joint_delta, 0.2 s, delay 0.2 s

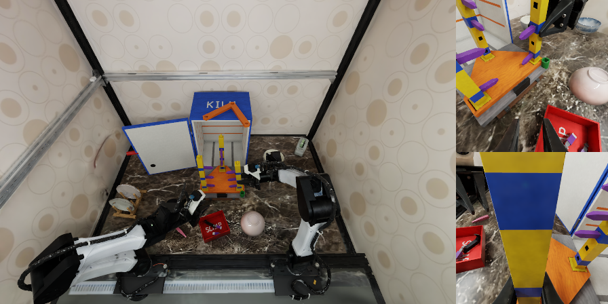R joints 9 103 57 -15 -72 -68, 327 -92 143, 1 97 -26, 99 2 13, 22. L joints -51 58 15 18 -1 0, 209 62 130, 60 -68 -42, -75 -66 1, 25. Camera -145 -36 907, 64 0 -77, -1 -100 0

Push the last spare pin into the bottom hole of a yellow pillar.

R478551512540435575478 L500500500500500500501
